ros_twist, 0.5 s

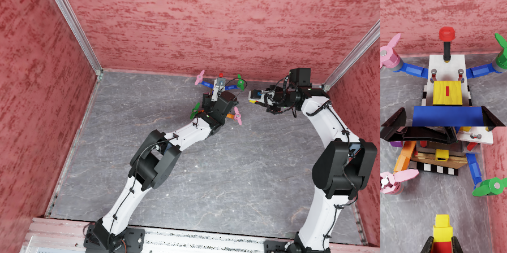R 542 -191 121, 42 54 -73, 89 -7 46, 18. L 568 -25 103, 91 -4 -42, -4 -100 0, 76. Camera 25 54 827, 47 3 -88, 8 -100 1

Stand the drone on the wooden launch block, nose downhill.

right_twist: {linear: {x: 0.000, y: 0.000, z: 0.000}, angular: {x: 0.00, y: 0.00, z: 0.00}}
right_gripper: {position: 0.008}
left_twist: {linear: {x: -0.018, y: 0.004, z: 0.024}, angular: {x: 0.00, y: 0.00, z: 0.00}}
left_gripper: {position: 0.076}
